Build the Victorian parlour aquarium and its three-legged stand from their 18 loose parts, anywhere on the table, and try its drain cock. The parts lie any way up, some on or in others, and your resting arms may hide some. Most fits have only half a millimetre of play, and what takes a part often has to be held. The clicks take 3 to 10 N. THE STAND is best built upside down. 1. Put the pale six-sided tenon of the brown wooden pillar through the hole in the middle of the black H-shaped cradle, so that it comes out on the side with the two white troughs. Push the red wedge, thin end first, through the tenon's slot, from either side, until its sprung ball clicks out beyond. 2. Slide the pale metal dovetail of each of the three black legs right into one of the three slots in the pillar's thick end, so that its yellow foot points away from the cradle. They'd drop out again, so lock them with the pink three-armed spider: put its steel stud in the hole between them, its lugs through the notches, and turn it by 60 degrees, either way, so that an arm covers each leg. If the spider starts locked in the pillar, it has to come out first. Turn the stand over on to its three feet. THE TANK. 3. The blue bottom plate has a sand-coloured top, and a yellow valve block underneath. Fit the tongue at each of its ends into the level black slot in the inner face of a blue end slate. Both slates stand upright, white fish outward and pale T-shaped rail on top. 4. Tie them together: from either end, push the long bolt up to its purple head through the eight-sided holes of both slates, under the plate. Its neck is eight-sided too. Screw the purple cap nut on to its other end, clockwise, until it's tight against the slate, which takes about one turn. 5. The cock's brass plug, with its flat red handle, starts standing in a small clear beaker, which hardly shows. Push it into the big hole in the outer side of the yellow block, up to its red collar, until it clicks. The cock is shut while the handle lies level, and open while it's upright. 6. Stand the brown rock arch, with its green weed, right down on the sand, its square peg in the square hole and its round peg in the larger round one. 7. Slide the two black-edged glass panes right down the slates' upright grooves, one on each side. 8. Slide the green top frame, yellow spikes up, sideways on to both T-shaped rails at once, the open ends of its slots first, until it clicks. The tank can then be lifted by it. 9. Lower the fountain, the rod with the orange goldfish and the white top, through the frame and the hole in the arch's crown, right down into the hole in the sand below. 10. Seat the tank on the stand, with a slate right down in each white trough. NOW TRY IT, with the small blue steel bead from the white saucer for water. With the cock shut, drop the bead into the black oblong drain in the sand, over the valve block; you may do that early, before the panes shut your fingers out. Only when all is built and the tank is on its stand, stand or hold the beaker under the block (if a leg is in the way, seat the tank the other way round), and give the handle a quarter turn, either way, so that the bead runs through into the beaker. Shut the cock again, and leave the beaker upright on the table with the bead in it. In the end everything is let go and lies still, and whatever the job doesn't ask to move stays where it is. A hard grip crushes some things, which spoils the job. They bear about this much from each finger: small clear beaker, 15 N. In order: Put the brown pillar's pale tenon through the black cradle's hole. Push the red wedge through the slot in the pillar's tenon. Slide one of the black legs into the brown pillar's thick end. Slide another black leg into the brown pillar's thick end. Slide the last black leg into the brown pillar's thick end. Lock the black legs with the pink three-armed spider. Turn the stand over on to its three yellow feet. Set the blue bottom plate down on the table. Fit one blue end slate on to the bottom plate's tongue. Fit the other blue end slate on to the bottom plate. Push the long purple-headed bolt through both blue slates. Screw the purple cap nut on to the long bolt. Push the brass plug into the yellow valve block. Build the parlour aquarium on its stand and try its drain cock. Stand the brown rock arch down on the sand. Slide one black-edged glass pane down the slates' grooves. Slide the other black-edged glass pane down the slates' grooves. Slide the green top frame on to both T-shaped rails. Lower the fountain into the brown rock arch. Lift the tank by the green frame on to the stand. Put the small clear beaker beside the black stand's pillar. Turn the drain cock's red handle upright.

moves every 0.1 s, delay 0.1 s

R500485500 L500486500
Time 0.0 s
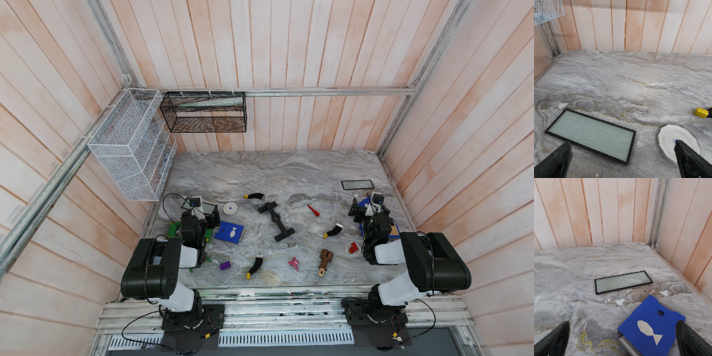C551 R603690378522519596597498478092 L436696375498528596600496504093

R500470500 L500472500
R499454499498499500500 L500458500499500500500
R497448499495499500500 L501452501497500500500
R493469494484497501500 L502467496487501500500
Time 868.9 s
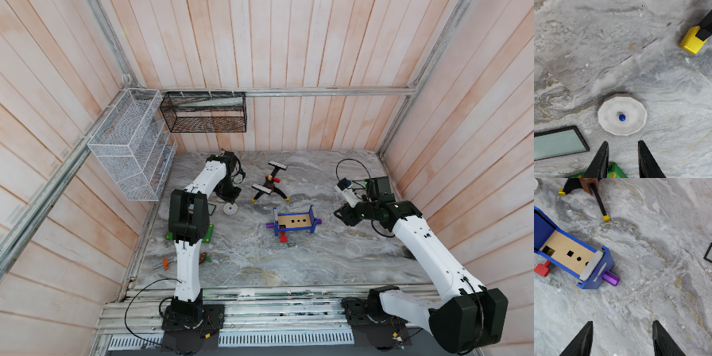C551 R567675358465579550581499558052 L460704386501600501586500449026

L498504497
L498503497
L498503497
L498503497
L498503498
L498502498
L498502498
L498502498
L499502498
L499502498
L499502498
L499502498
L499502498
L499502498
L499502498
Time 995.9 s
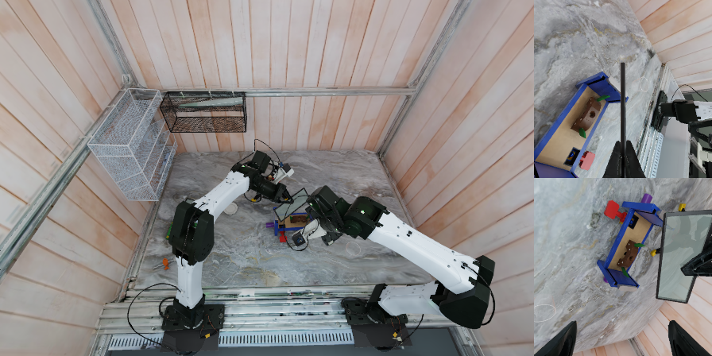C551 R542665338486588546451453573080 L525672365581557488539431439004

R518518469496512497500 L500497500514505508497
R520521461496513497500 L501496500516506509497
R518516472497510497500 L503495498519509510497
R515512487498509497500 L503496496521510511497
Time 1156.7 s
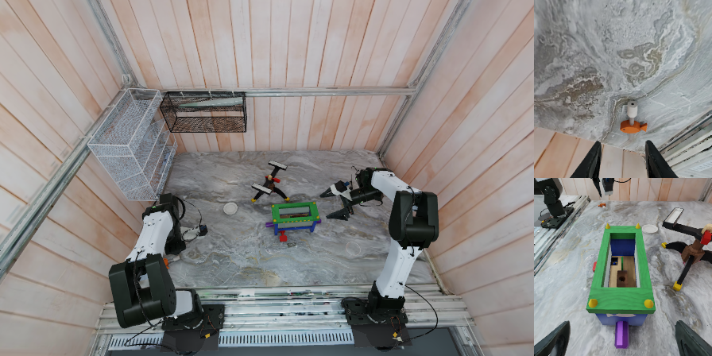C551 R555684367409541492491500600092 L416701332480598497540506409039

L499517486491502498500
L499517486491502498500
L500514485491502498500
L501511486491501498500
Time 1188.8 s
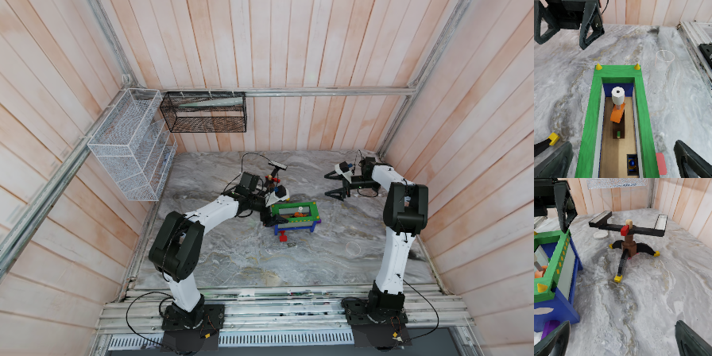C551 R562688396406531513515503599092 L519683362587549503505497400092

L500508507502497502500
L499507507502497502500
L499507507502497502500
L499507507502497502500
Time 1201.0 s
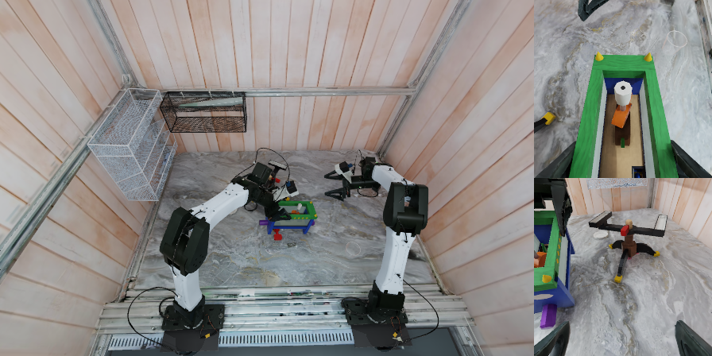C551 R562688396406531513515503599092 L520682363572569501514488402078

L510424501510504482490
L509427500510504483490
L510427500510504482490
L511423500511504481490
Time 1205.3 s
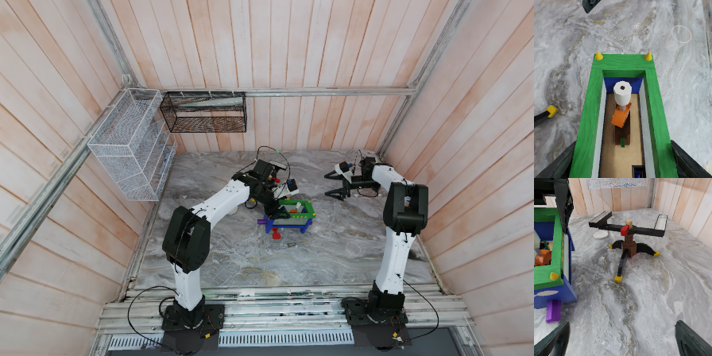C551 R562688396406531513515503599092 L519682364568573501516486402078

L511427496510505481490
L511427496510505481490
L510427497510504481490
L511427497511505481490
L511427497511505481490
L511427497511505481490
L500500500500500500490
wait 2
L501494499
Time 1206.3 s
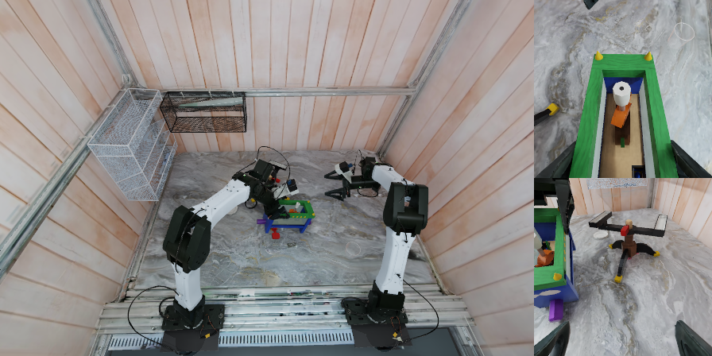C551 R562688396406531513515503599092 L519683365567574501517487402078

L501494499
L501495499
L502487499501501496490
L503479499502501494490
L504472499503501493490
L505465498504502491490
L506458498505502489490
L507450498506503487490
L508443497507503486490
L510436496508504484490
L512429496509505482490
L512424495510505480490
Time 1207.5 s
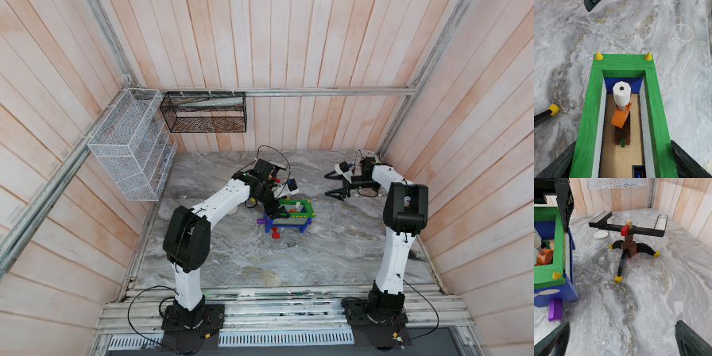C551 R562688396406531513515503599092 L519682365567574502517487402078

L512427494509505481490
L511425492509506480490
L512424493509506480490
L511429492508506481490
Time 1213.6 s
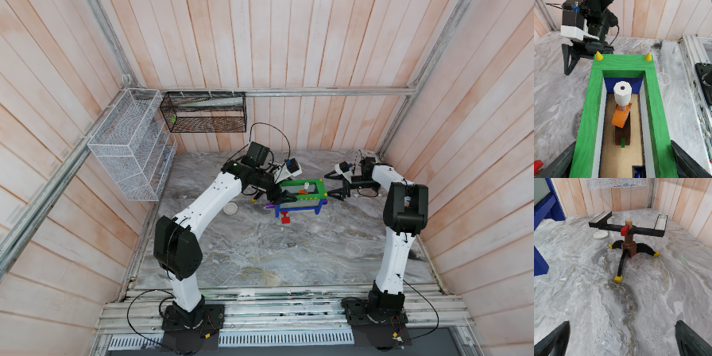C551 R562688396406531513515503599092 L524655365582557507510497401078

L504486495502503495490
L504486495502503495490
L504486495502503495490
L504486496502503495490
L504486496502503495490
L504486496502503495490
L504486496503503495490
L504486496503503495490
L503486496502503495490
L503487496502503495490
L503488497502503496490
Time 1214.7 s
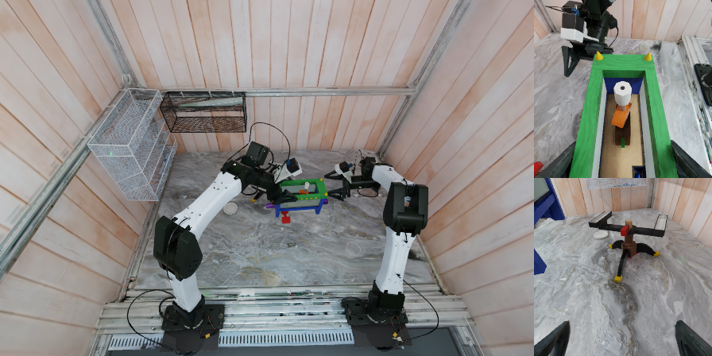C551 R562688396406531513515503599092 L524654365583556506510497401078

L503488497502503496490
L503489497502502496490
L503489497502502496490
L503489497502502496490
L503489497502502496490
L503489497502502496490
L502489497502502496490
L502489497502502496490
L502490497502502496490
L503490496502502496490
L503490497502502497490
L503491497502502497490
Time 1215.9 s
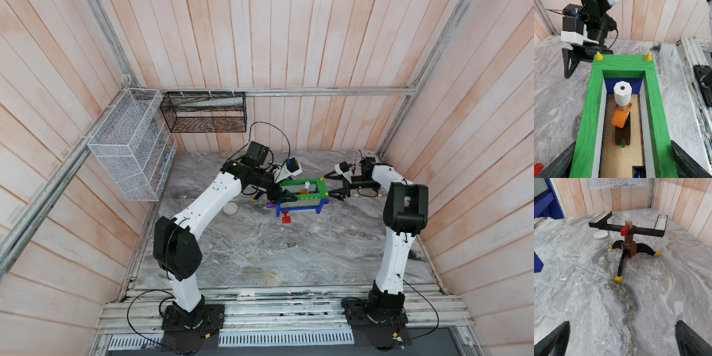C551 R562688396406531513515503599092 L524653365583555507510497400078

L502492497502502497490
L502492497501502497490
L502492497501502497490
L502491497502502497490
L502492497502502497490
L502492497501502497490
L502492497501502497490
L502492497501502497490
L502492497502502497490
L501487499502501496490
L500483501502500496490
L499479502502498496490
L499476503503497496490
L497475505503496496490
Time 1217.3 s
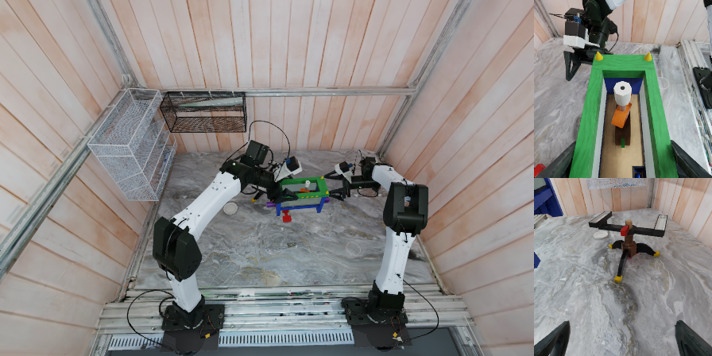C551 R562688396406531513515503599092 L524651365584554507511497401078

L496476507503496496490
L495478510503494497490
L494481512502493498490
L494484515502491499490
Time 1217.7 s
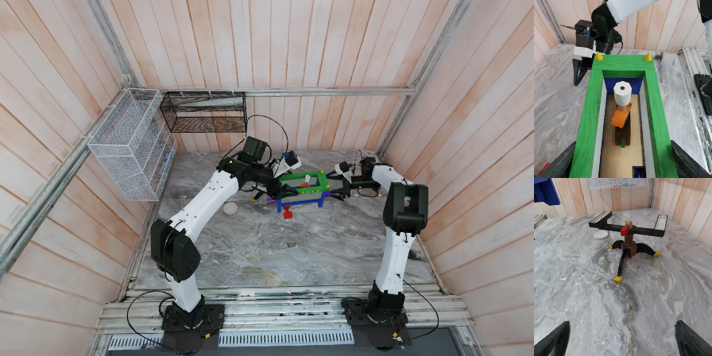C551 R562688396406531513515503599092 L524646367585551511514498401078

L493486519502489500490
L492491523502486501490
L491495526502484502490
L490498529503483503490
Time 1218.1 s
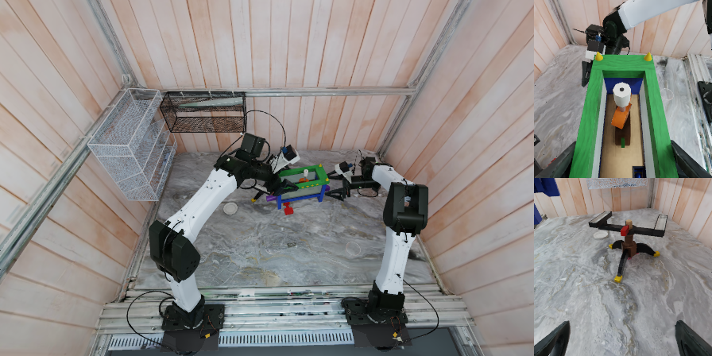C551 R562688396406531513515503599092 L523643369584551516521496402078

L490497530504483503490
L490496532505483502490
L490495534505483502490
L490494535506483501490
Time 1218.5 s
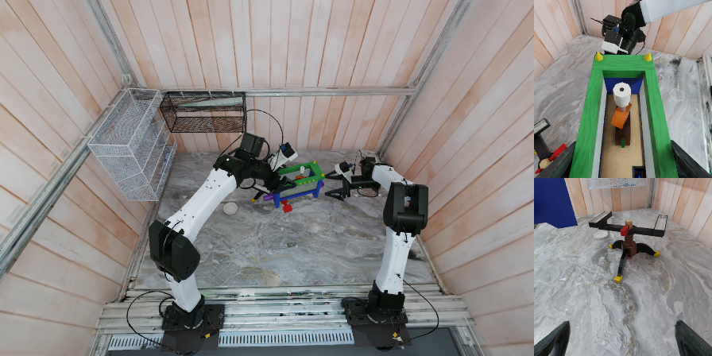C551 R562688396406531513515503599092 L520645373580555524532494406078

L490494536506482501490
L490495537506482501490
L490496537506481501490
L489495538506481501490
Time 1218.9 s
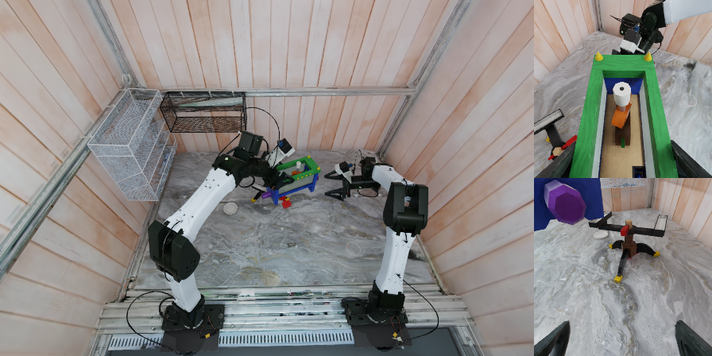C551 R562688396406531513515503599092 L518644377577556532542494409078

L489495540507481501490
L488495541507481501490
L488495542507480500490
L488496542507480500490
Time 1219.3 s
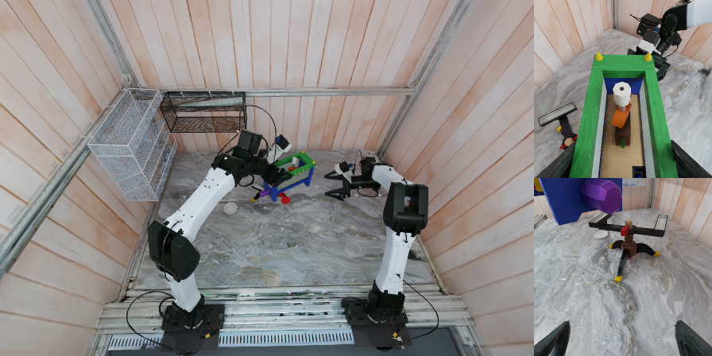C551 R562688396406531513515503599092 L515644382571557541553494416078

L487497543507480500490
L487497543508480500490
L486497544508479500490
L486496545508479500490
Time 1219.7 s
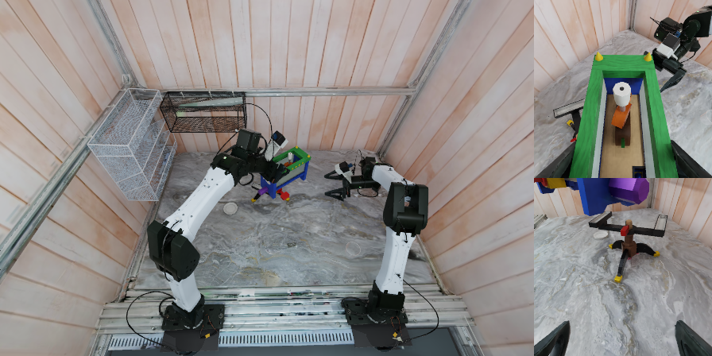C551 R562688396406531513515503599092 L513644386566557549563494422078

L485496545508479500490
L484495544508479500490
L483493544509478499490
L486491539510481499490
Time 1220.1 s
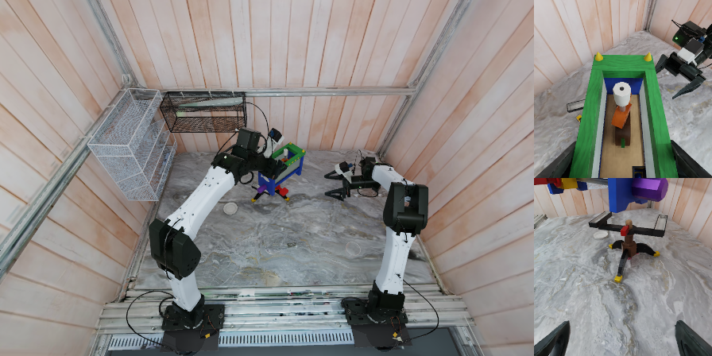C551 R562688396406531513515503599092 L510645391560558556572493430078

L487490538510482499490
L488490537510483499490
L487491537510483499490
L488491535510485500490
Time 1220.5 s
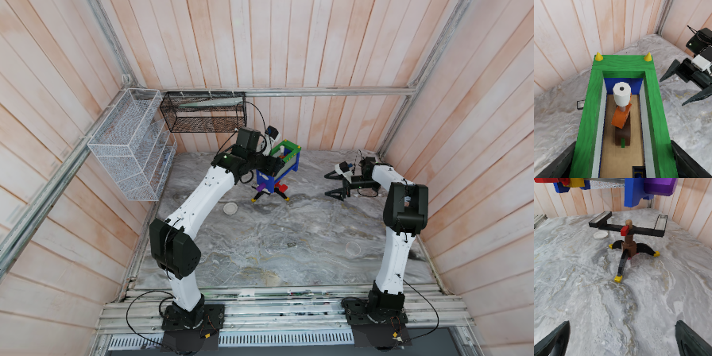C551 R562688396406531513515503599092 L508644393555557561577493436078

L488490535511485500490
L487489536511484500490
L487488536511484499490
L487488536511484499490
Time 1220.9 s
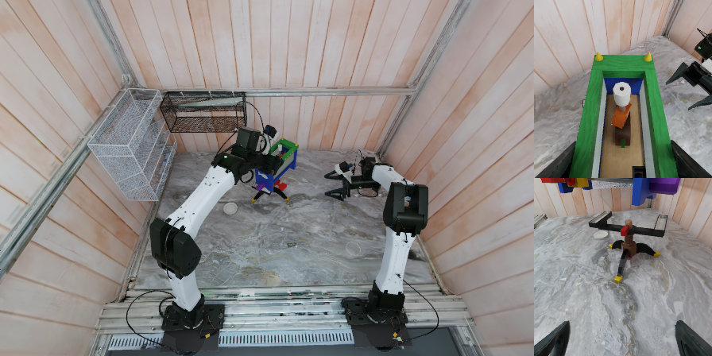C551 R562688396406531513515503599092 L506644395552557563580493440078

L488488534511485500490
L490488532511487500490
L491488530511488500490
L492488529511489500490
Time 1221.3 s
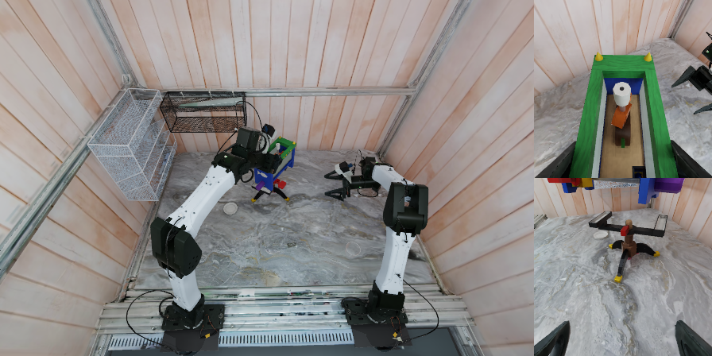C551 R562688396406531513515503599092 L506644396550557565582493443078

L492488529511490500490
L492488529511490500490
L492488529511490500490
L492488528511490500490
L493488528511490500490
L493488528511490500490
L493488528511490501490
L493488528511490501490
L493488528511490501490
L493489528511490501490
L493489528511490501490
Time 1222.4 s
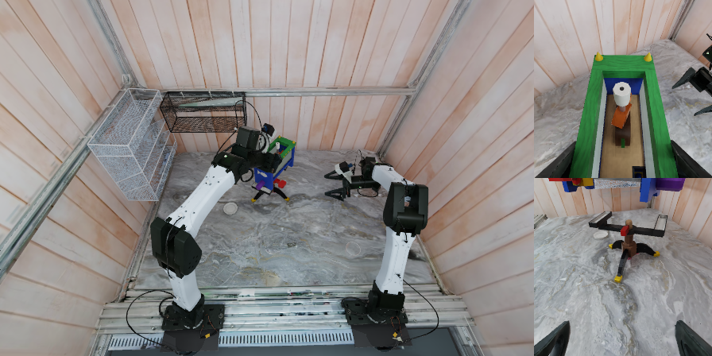C551 R562688396406531513515503599092 L505644397550556566582493444078

L493489525510491500490
L493489522509491500490
L493487521509492500490
L493487521510492500490
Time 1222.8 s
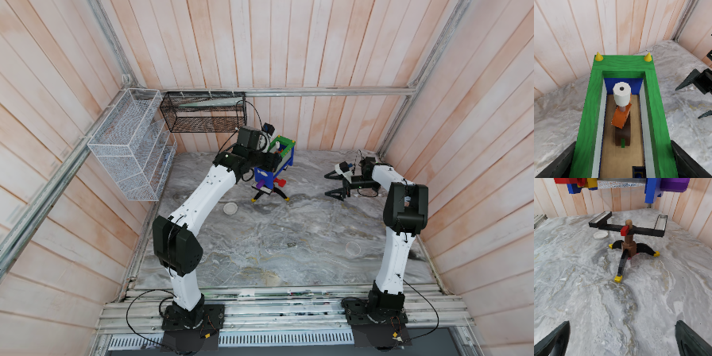C551 R562688396406531513515503599092 L505645398549556567583493445078

L493487521510492500490
L493488521509492500490
L492489521509492500490
L492489520509492500490
L492489520509492500490
L493489520509492500490
L493489520509492500490
L493489520509492500490
L493489520509492500490
L493489520509492500490
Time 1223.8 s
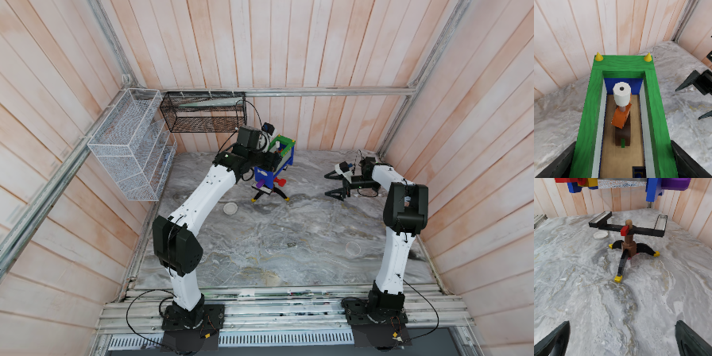C551 R562688396406531513515503599092 L505644399549555568583494445078

L493489519509492500490
L494491516507493500490
L495491512506495500490
L497492508505497500490
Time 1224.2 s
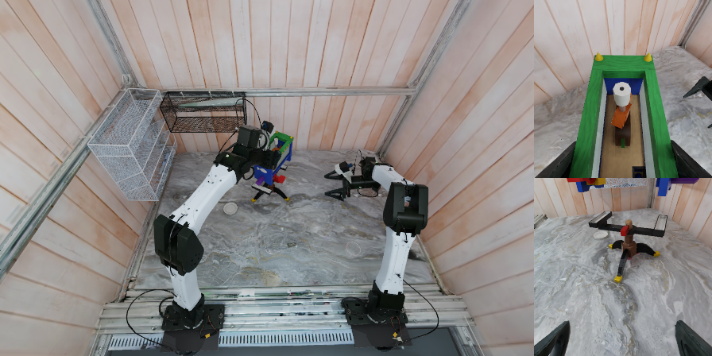C551 R562688396406531513515503599092 L504644402546553571585496448078

L498492507504497500490
L498492507504497500490
L498492507504497500490
L498492506504498500490
L498491506504498500490
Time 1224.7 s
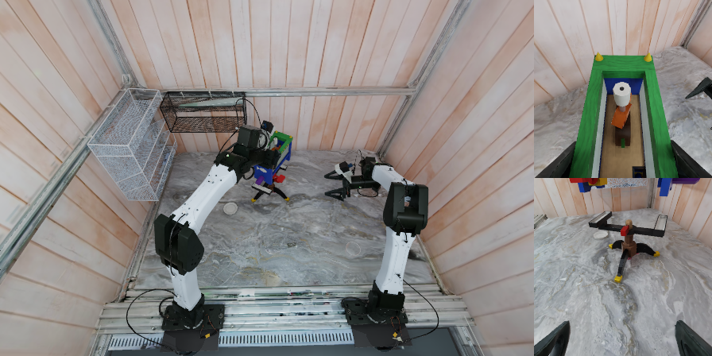C551 R562688396406531513515503599092 L504644402545553572586497449078

L498491505504498499490
L498491505504498499490
L498492505504498500490
L498492505504498500490
L498497505504498500490
L499502505504498500490
L499506505504498500490
L498512505503498500490
L498515503502498500490
L497513502502498500490
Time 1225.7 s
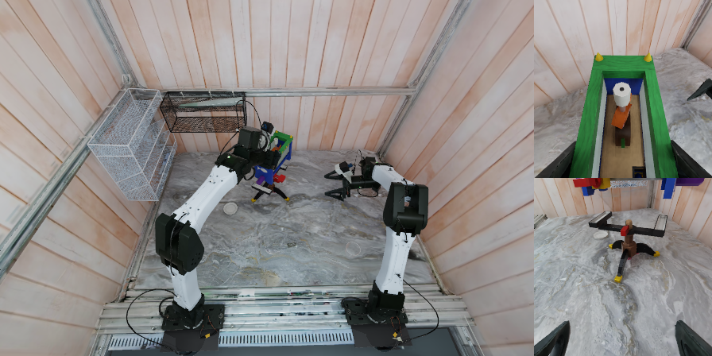C551 R562688396406531513515503599092 L504646403545552572586497449078

L497508502503498500490
L497503502504498499490
L497501502505498499490
L497501502505498499490
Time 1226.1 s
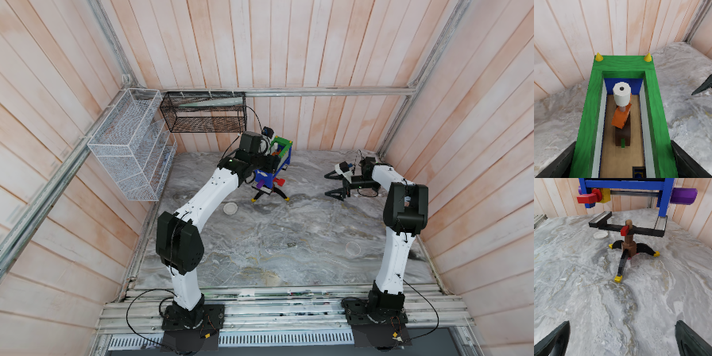C551 R562688396406531513515503599092 L505651403545554572586497449078

L497499501504498499490
L497495500504498499490
L497492500505498499490
L496492500505498499490
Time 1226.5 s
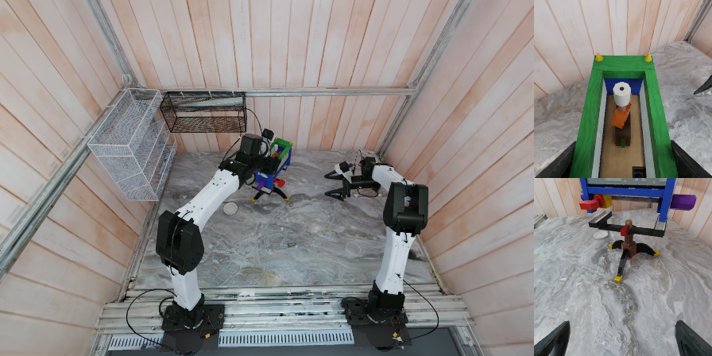C551 R562688396406531513515503599092 L505653404545553572586497449078

L496493500504498500490
L496494499503498500490
L496493499503498500490
L496493499503498500490
L496493499503498500490
L496493499503498500490
L496493499503498500490
L496494499503498500490
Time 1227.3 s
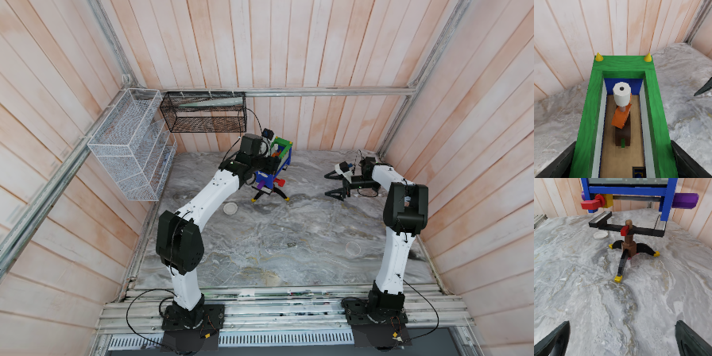C551 R562688396406531513515503599092 L505653404545553572586497449078

L497493499503498500490
L498492498503499499490
L499488499504500499490
L499488498504500498490
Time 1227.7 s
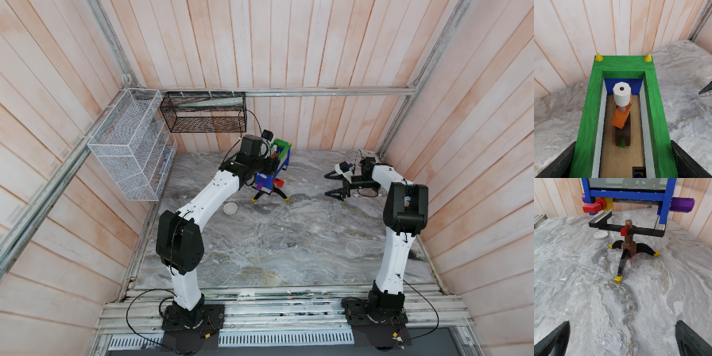C551 R562688396406531513515503599092 L504655404543554573587498450078

L500487498504500498490
L499487498504500498490
L500485499504500498490
L500485499504500498490
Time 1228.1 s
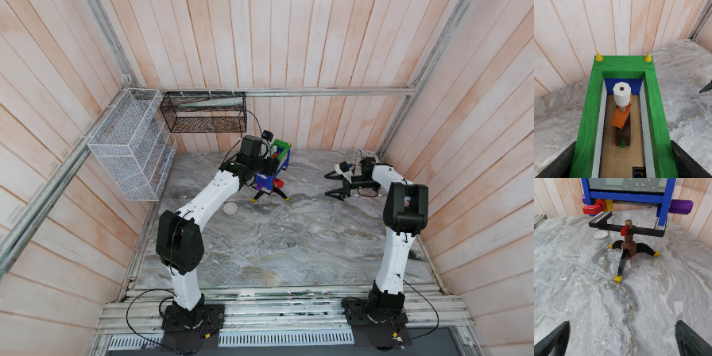C551 R562688396406531513515503599092 L504655404543554572587498450078

L500485499505500498490
L499487498504500498490
L499489498504499497490
L498490498504499497490
L498490498505498497490
L498486499505499497490
L499483499506499497490
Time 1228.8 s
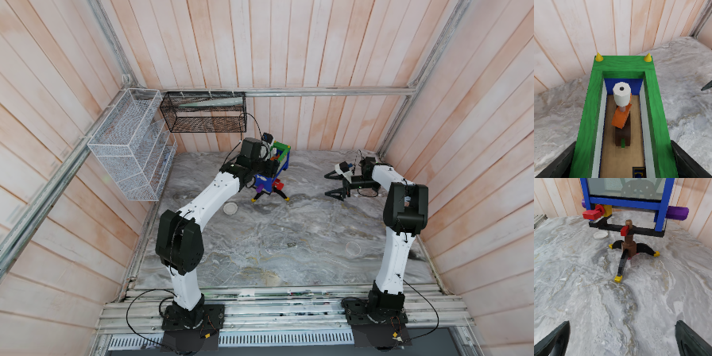C551 R562688396406531513515503599092 L504658404543555572587497451078

L499482499505499497490
L499482499505499497490
L499482499505499497490
L500482499505500498490
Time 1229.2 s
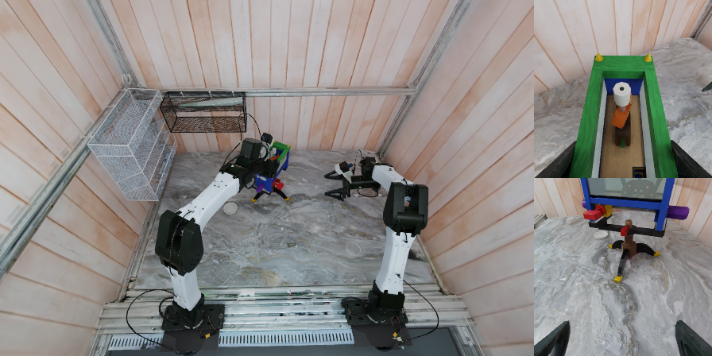C551 R562688396406531513515503599092 L503658404542554573587497452078

L500482499505500498490
L500482499505500498490
L500482499505500498490
L500482499505500498490
L499482499505500498490
L500483499505500498490
L500485500505500498490
L500490501504500498490
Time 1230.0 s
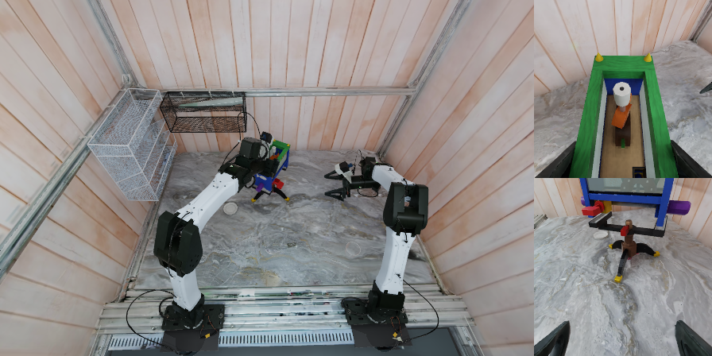C551 R562688396406531513515503599092 L503655403543553574587497452078

L501493501503500499490
L501494502503500499490
L501494502503500499490
L501494501503500499490
L501494501503500499490
L501494501503500499490
L501494501503500499490
L501494502503500499490
L501494502503500499490
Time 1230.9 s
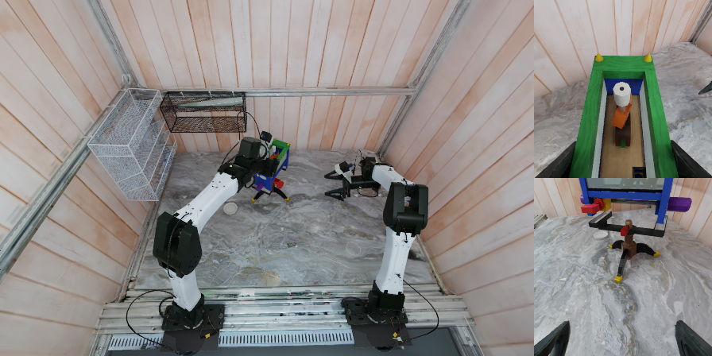C551 R562688396406531513515503599092 L503655403543553574587497452078

L501493502503500498490
L501493502503500498490
L502493502503500498490
L502493503503500499490
L502492503503500499490
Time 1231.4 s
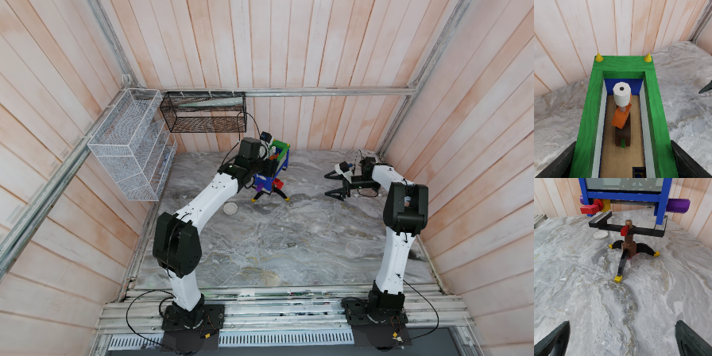C551 R562688396406531513515503599092 L503655403543553574588497452078

L501492503503500498490
L501492503503500498490
L502492503503500498490
L502492503503500499490
L502492503503500499490
L502492503503500498490
L501493503503500498490
L501492503503500498490
L502492503503500499490
L502492503503500499490
L502492503503500499490
L501492503503500498490
L502492503503500498490
L502493503503500498490
L502492503503500498490
L501492503503500499490
L501492503503500499490
L502492503503500498490
L502492503503500498490
L502492503503500498490
L502493503503500499490
L501492503503500499490
L500493504504499499490
L499494505505499499490
L499494505505498500490
L499495505505498500490
L499494505505499500490
L499493505505499500490
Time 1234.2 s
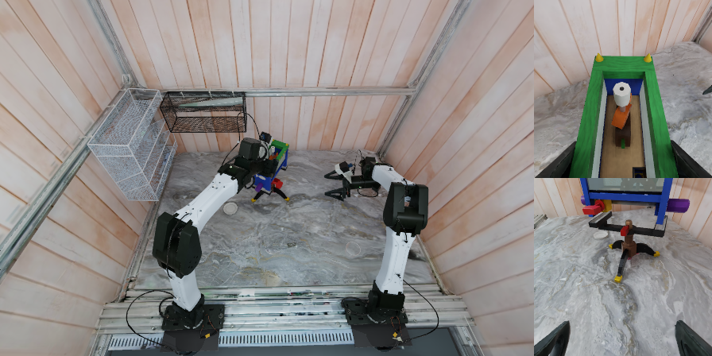C551 R562688396406531513515503599092 L502656403541552575589498454078

L500493504504500499490
L501493504504500499490
L502493503504500499490
L502493503504500499490
L501493503504500499490
L501493504504500499490
L501493503504500499490
L501493503504500499490
L501493503504500499490
L501493503504500499490
L501493503504500499490
L501493504504500499490
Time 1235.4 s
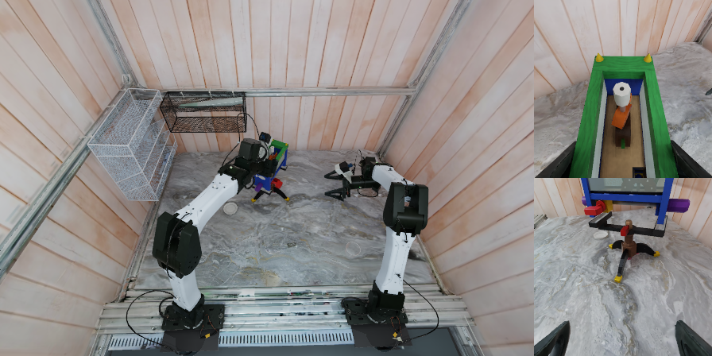C551 R562688396406531513515503599092 L502656404540552575589498454078

L501492504504500499490
L502491504504501499490
L502491504504501499490
L502491504504501499490
L503491504504501499490
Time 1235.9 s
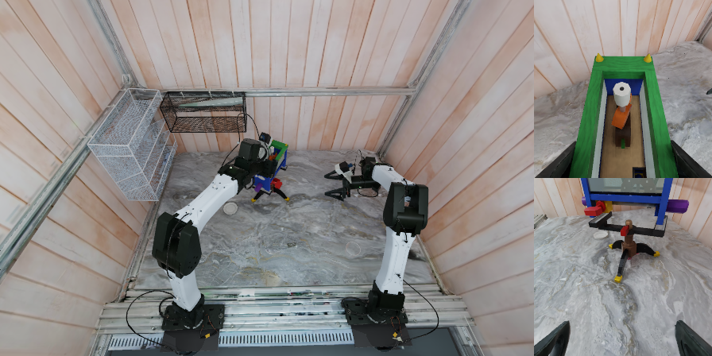C551 R562688396406531513515503599092 L502656404540552575589499454078

L503491504504501498490
L503491504504500498490
L502491504504500498490
L503491504504500498490
L502491504504500498490
L502492504504500498490
L502492504504500498490
L502492504503500498490
L502492503503500498490
L502492503503500498490
L502493503503500498490
L502495503504500498490
L503496503504500498490
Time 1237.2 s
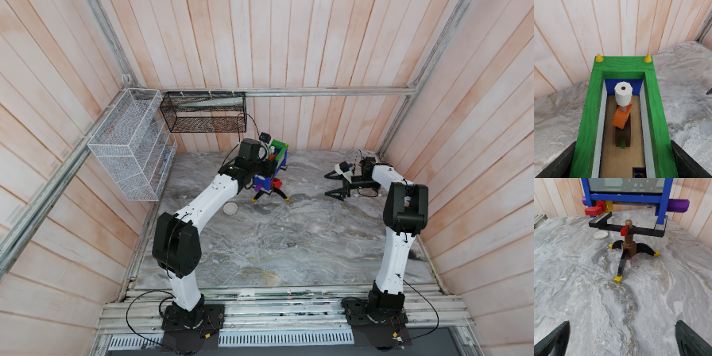C551 R562688396406531513515503599092 L502656404540552576589499454078

L502498504504500498490
L502497505504500498490
L502496505504500498490
L503496504504500498490
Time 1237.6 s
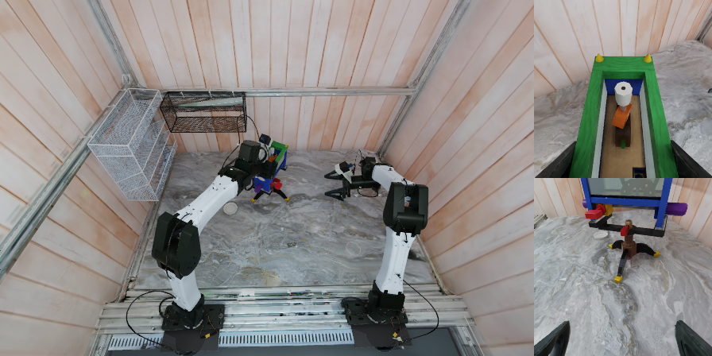C551 R562688396406531513515503599092 L501658403540552576589499454078

L503496504504500498490
L503497504504500498490
L502497505504500498490
L502496505504500498490
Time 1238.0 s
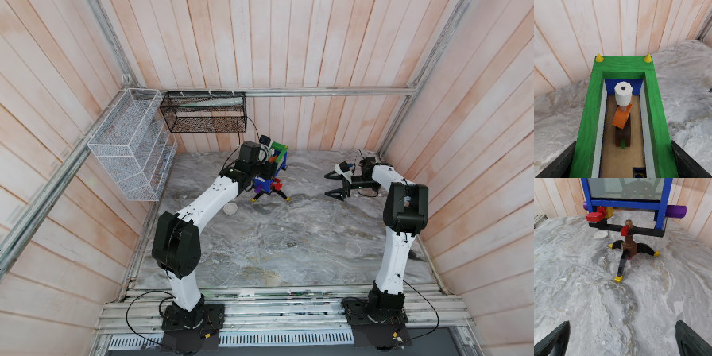C551 R562688396406531513515503599092 L501659403540552576589499454078

L502496505504500498490
L502497504503500498490
L502497504503500498490
L502497504503500498490
